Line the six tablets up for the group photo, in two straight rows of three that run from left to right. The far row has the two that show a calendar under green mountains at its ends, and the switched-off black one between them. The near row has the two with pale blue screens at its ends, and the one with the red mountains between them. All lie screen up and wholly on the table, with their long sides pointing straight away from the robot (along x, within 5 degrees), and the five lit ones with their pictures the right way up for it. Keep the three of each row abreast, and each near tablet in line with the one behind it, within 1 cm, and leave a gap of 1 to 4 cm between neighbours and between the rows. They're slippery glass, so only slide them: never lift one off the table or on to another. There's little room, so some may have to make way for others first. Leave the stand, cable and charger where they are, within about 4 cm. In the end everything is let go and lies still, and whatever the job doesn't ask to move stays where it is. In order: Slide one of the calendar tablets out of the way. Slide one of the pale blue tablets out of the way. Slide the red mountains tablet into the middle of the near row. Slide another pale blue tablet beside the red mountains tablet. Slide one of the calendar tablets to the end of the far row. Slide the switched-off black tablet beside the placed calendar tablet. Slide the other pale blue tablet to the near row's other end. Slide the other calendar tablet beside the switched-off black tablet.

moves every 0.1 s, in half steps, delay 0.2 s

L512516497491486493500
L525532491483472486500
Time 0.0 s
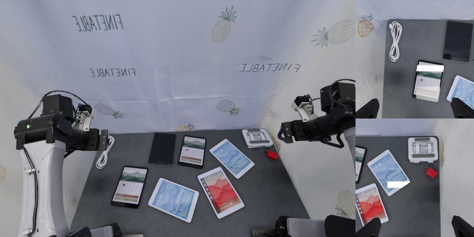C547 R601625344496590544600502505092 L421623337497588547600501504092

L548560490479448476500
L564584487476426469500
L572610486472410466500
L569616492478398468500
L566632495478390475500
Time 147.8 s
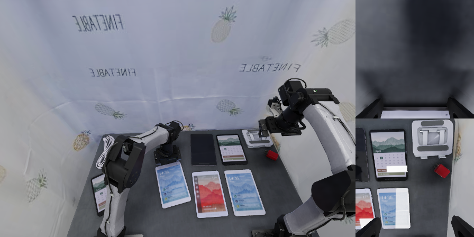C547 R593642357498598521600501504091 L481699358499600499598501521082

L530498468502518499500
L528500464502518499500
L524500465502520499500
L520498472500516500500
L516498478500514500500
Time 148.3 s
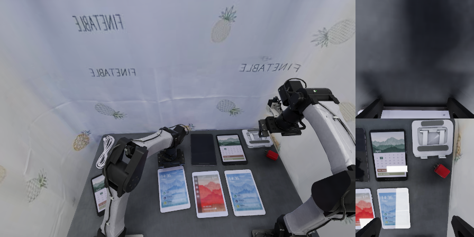C547 R593642357498598521600501504091 L486699352500600500599500511082

L510498483500510500500
L504498485500508500500
L502498490
L502498495
L501498497
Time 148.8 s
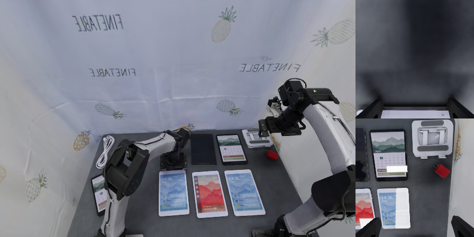C547 R593642357498598521600501504091 L488699349499600500600501504082

L501498497
L501498497
L501498497
hold
hold
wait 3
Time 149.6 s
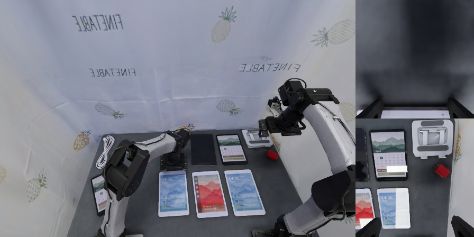C547 R593642357498598521600501504091 L489699348499600499600501502082

hold
L500498496
L500498491
L502498488
L502500488
L501502493
hold
L497500508
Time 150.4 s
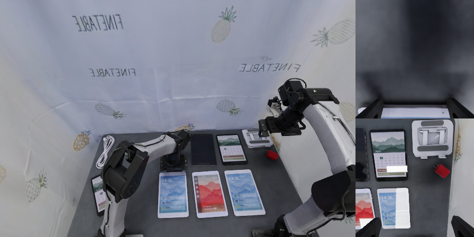C547 R593642357498598521600501504091 L489699346499600500600501501082

L492496517496498502500
L494470520
L497446523
L466446502494510502511
L434454474491522504511
L390472452493544505506
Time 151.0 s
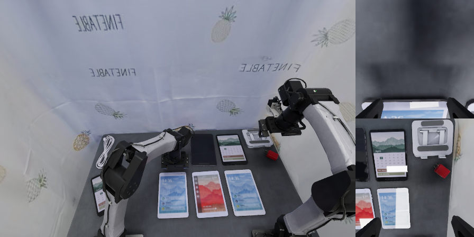C547 R593642357498598521600501504091 L491695348501600501600499500082

L369484444496562502500
L357496442498572501500
L363502457504578498500
L370502461506580498500
L370502461507578497500
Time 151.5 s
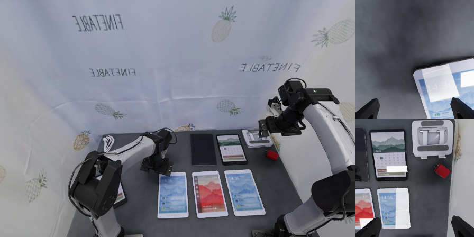C547 R593642357498598521600501504091 L467689338499600498596500473091

L367502455504572498500
L367502449502568499500
L368504442497562499500
L369504435495558498500
L370504432495552498500
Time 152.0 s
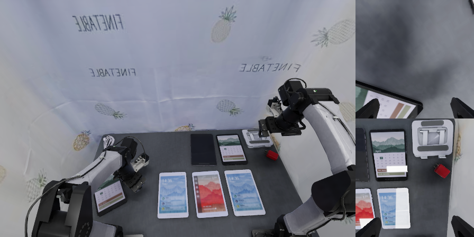C547 R593642357498598521600501504091 L439689327500600500580500440091

L372504427492548497500
L370502432492546497500
L367502440494546496500
L372512447495548498500
L374522456497550499500
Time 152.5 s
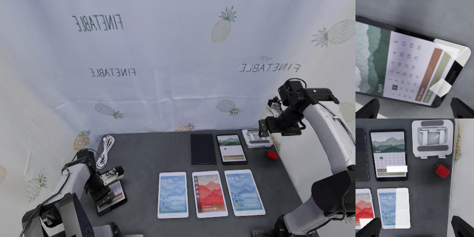C547 R593642357498598521600501504091 L410689315500600501567501426091

L402524475500544500500
L424522491503538503500
L467526504501526502500
L495534509499514498500
L508536508497506497500
